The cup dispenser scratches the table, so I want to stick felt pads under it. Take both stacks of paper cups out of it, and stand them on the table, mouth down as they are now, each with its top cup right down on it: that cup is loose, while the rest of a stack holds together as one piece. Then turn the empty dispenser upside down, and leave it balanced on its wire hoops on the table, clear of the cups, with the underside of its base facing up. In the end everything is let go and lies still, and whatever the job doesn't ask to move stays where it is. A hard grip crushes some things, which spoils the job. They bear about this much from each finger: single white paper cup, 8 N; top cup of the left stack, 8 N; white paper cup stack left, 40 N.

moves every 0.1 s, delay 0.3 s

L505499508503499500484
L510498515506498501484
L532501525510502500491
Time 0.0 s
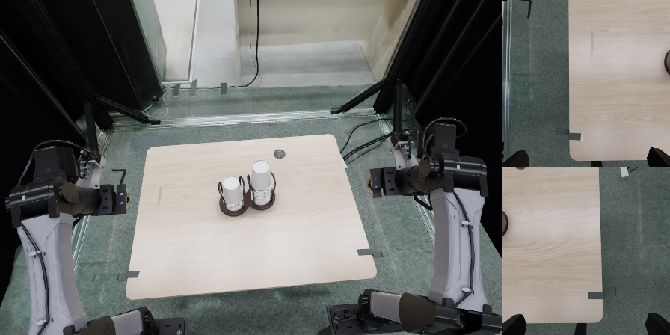C556 R586664345495589545600503507092 L410665334496589546600500508092

L551504531512506499500
L565504534514510497500
L569500535517511497500
L570499535517511496500
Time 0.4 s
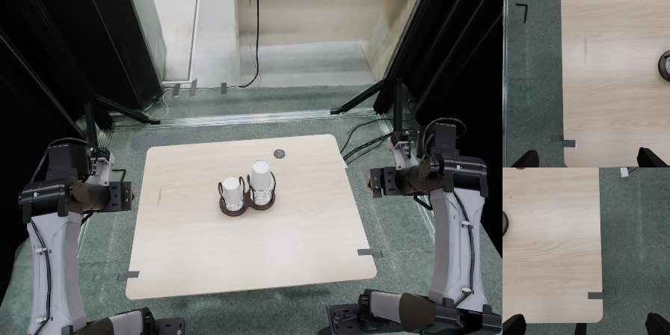C556 R586664345495589545600503507092 L416667338498588548600500504077

L572500536517512496500
L573501538516513496500
L575507540515514497500
L577510539514515497500
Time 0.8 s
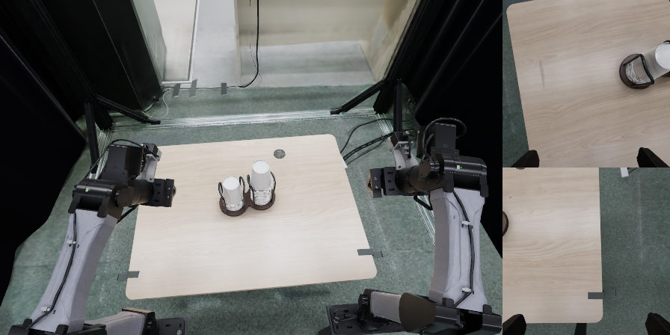C556 R586664345495589545600503507092 L441671347510583555599498485077

L579508537514516496500
L579506535513517495500
L580505535513517495500
L578502534514517495500
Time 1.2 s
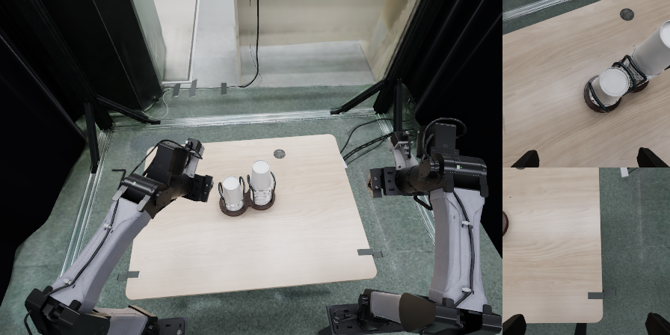C556 R586664345495589545600503507092 L465676356523577559594498465077

L578496533515517494500
L559493526512512495500
L543493519508508496500
L525490512506505497500
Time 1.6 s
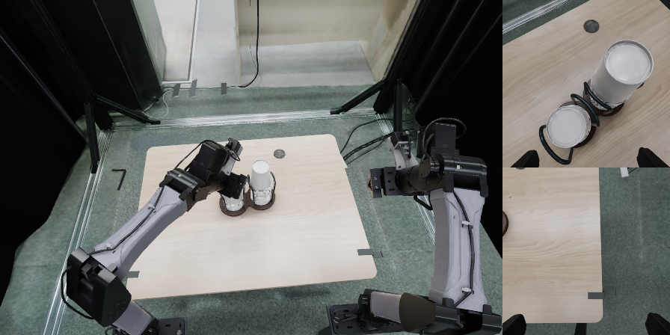C556 R586664345495589545600503507092 L488685365533574558587500450077

L516487509505503497500
L511487507505503497500
L511488506505503497500
L510490506504503498500
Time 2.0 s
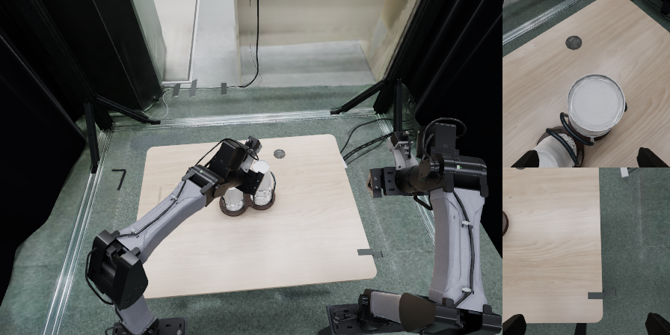C556 R586664345495589545600503507092 L498688370538572558583501445077

L510490505504503498500
L509491504504503498500
L507495502503502498500
L504498501
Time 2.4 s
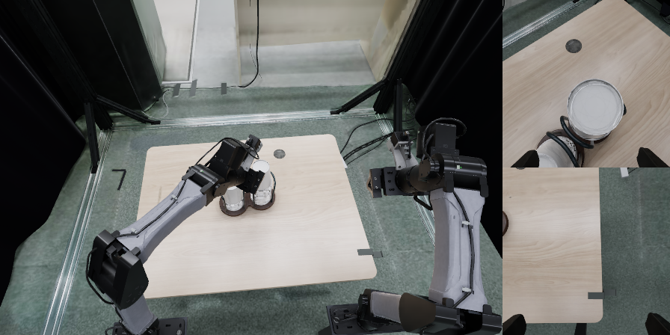C556 R586664345495589545600503507092 L499686371539571559583501444077

L502499500
hold
L500502499
L499502499
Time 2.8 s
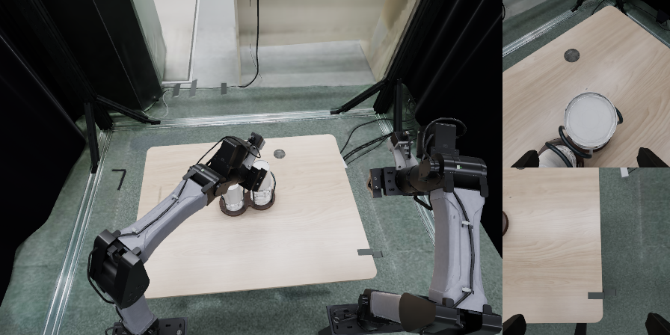C556 R586664345495589545600503507092 L501684372541568561582502443077

L499502499
L499502499
hold
L499502499
L499502499
hold
L499502499
L499502499
L499502499
L499502499
L499502499
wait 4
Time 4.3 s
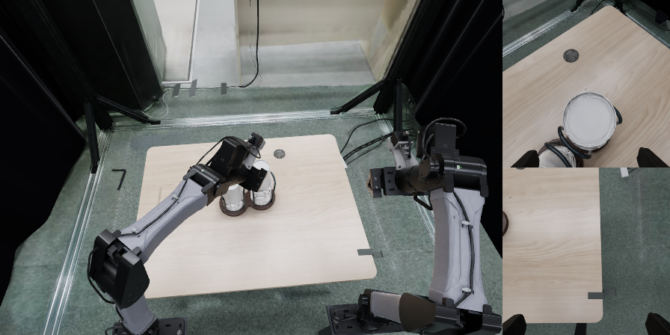C556 R586664345495589545600503507092 L501684371541568561582502443077

L504501505501500499500
L508503511503499498500
L513513516502499498500
L517523520
L516528519
L515524518500500500500
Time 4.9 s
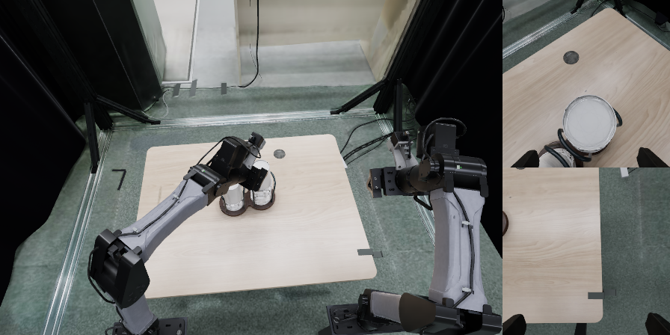C556 R586664345495589545600503507092 L502685373542567562582502443077

L510514514
L507509510500499500500
L505501508
L504498506
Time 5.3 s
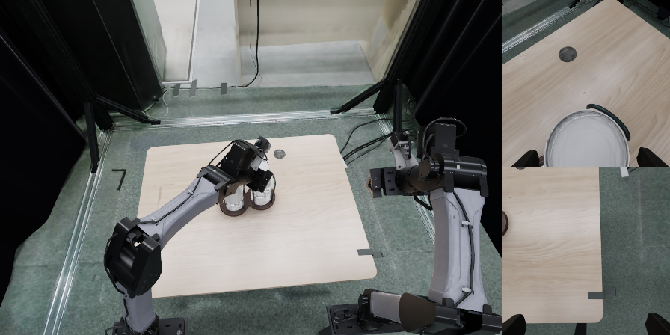C556 R586664345495589545600503507092 L505695377541569560582502442077

L504494506
L504493506
L504492506
L503492506
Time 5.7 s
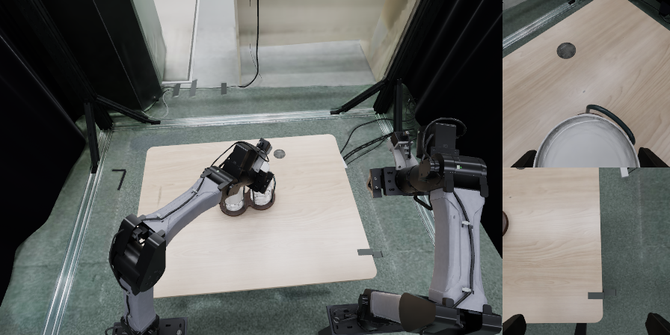C556 R586664345495589545600503507092 L506698377540570559581502442077

L502494505
L500498502
L500501501
L499502500
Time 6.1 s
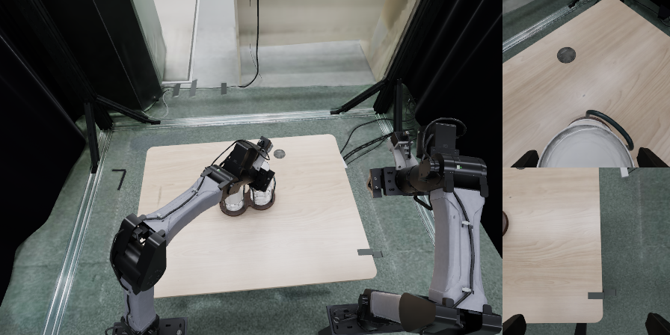C556 R586664345495589545600503507092 L507697379541569560581502442077

hold
hold
hold
L499501500500500500481
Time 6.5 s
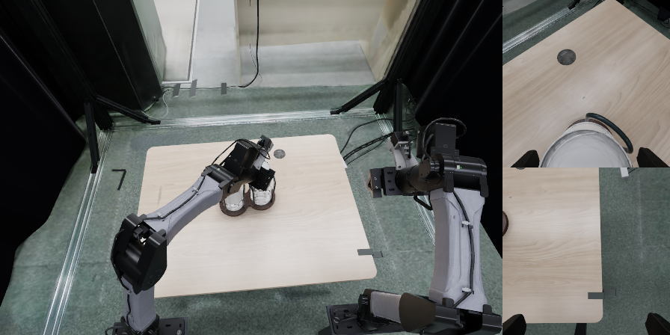C556 R586664345495589545600503507092 L507696379541568560582501442077

L499500500500500500481
L499500500500500500490
hold
hold
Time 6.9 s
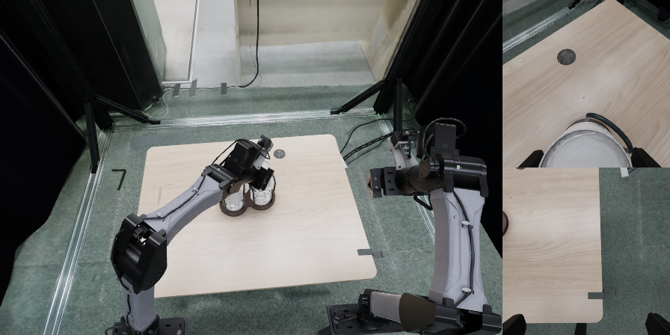C556 R586664345495589545600503507092 L507697379541568560582501442064

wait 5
L498500497499500501500
L496500495497500502500
L495493494497500503500
L494486493496500503500
L494476494496500503500
L494470493496500503500
L494467493496500503500
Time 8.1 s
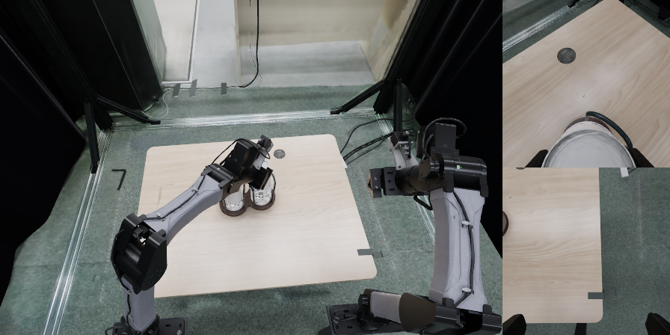C556 R586664345495589545600503507092 L507696379541569559582501442059

L493469492496500504500
R501499502501501500500 L492472493495499504500
R503497505502503500500 L491476494494499505500
R497498510505502499480 L492477491495498504500
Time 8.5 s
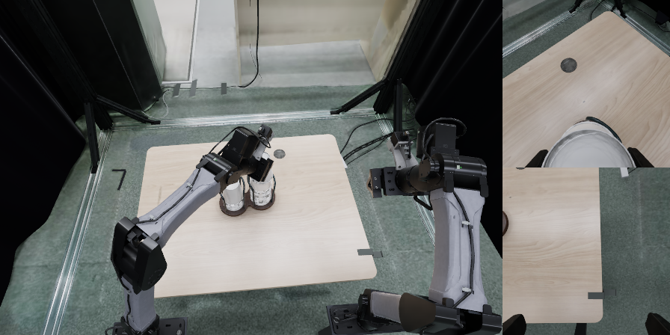C556 R586664345495589545600503507092 L507683379541568560582501442059

R491499516507501499480 L492477487496498504500
R471503525510497500489 L495477472498502502500
R455505530513494501500 L500476459501506500500
R441506533515491502500 L498485436501511500500
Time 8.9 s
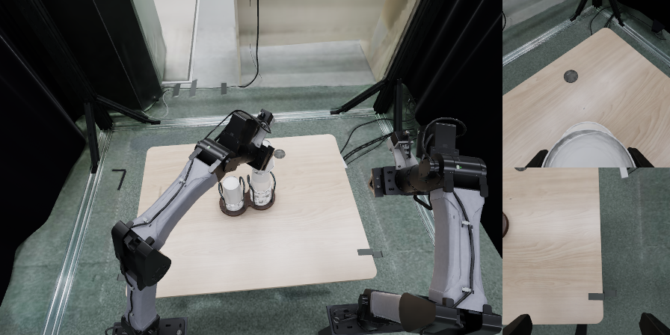C556 R585665346494589546600503507078 L507669378542567561582501443059

R437505535516490503500 L491481419502514499500
R435504537517490504500 L486479414504515497500
R433505539517489504500 L487479418506514495500
R432508540516488504500 L489491422505514496500
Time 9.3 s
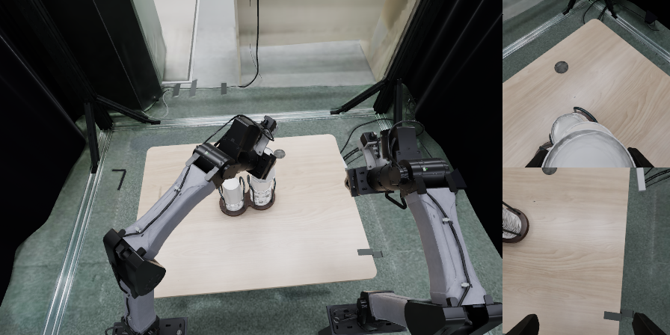C556 R569671351487586549598503520072 L508668366543571556578501438059

R430511541515487503500 L491502425503514497500
R429513540514486503500 L493504442502512498500
R427511538514485504500 L493503458502509498500
R430511536513486504500 L496498479502505498500
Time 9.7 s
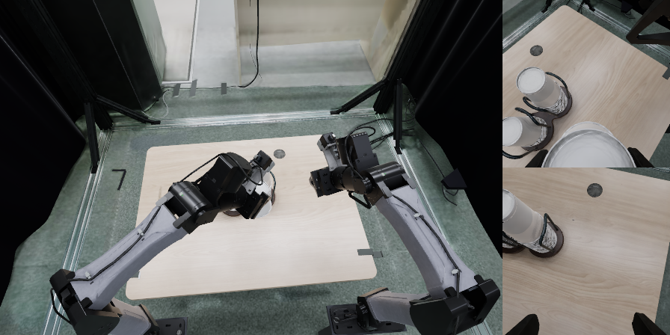C556 R546676358475580554592503538072 L504666338552570550569501427059

R433512532512487504500 L497497489502503498500
R450512524508490502500 L499495495502502498500
R465509516505494501500 L498495496502502498500
R481499512505497501500 L498495496502502498500
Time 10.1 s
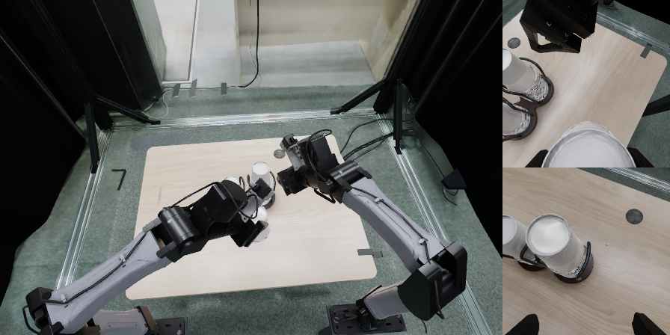C556 R524684365464576554584502554072 L503668325556570544562501421059

R487491510506498502500 L498495496502501498500
R491488510506499502500 L498495497502501498500
R492489509506499502500 L499495498
R492490508505499502500 L500497499
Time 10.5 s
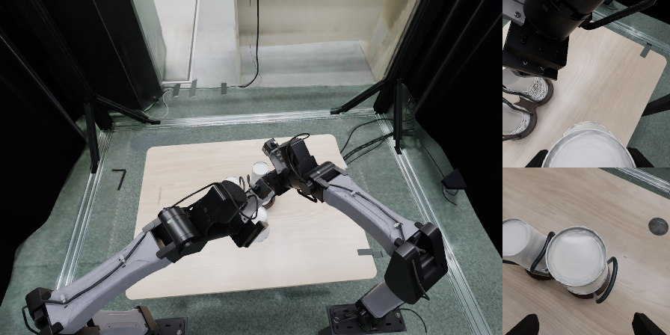C556 R515690368461576552581502559072 L503668324556570544562501421059

R492490508505499502500
R493491507504499501500
R495493506503499501500
R497494504
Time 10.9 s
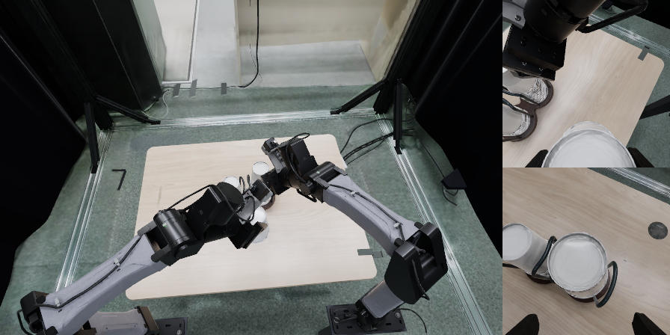C556 R514690368460574553581502559072 L502667324557568545561501421059

R500498502
hold
hold
hold
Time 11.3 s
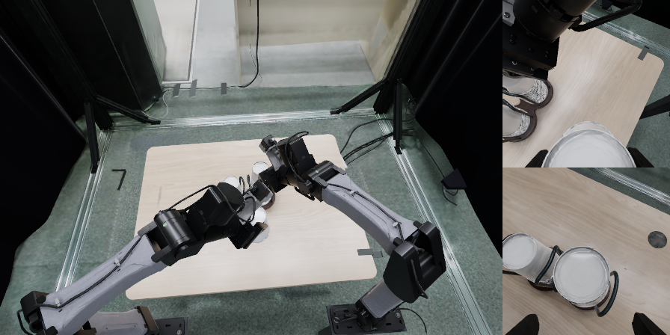C556 R512688370458572555580501560072 L503667323558568545561501421059

R496501507502501501500
R492501513504502502500
R485509519504502502500
R480516522503501503500
R481520520502500502500
R485521517
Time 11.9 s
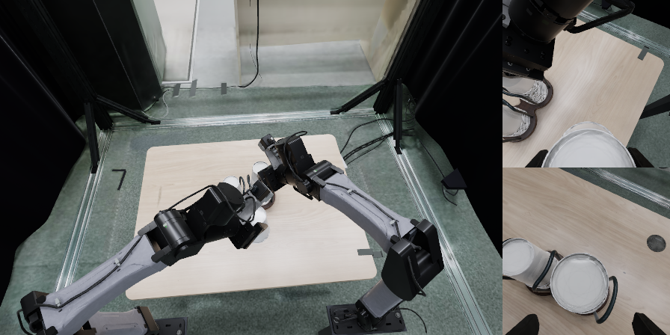C556 R511689372458571556580500560072 L503667323558568545561501421059

R490515511500500501500
R494511507
R497506502499500501500
R498503500499500500500
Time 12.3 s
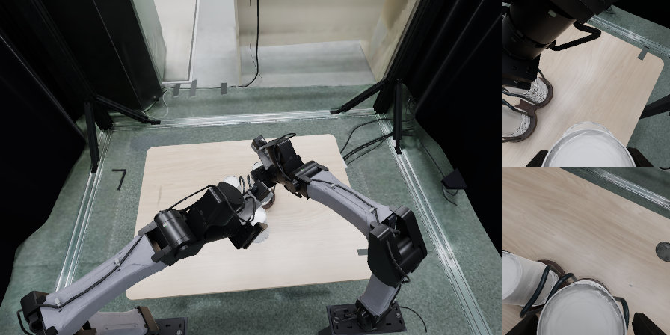C556 R506697377458571557580499560072 L503667323558568545561501421059

R499503499
R499503499
R500503498
R500503498
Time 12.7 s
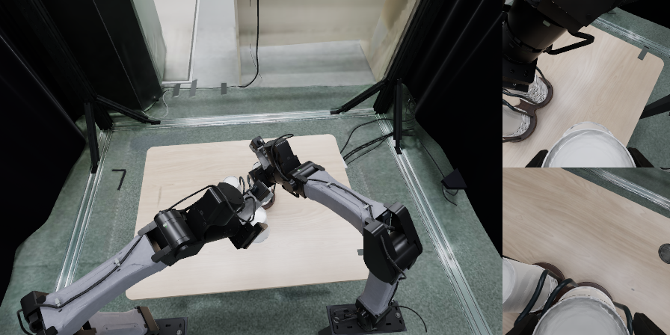C556 R505698379458571557580499560072 L503667323558568545561501421059

R500503498498500500495
R500503498498500500495
R500503498498500500493
R500502498498500500493
R500502497499500500493
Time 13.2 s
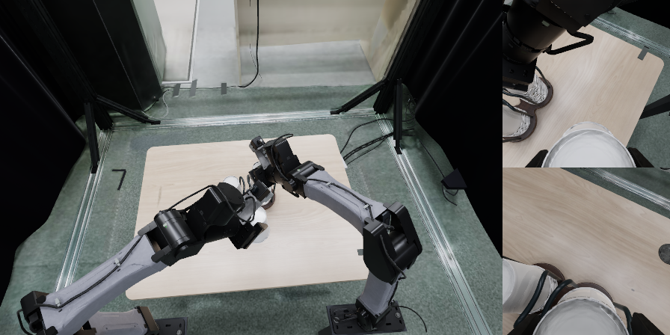C556 R505698379458571557580499560069 L503667323558568545561501421059

R500502497499500500493
R500502497499500500493
R501502498499501500493
R501502498499501500493
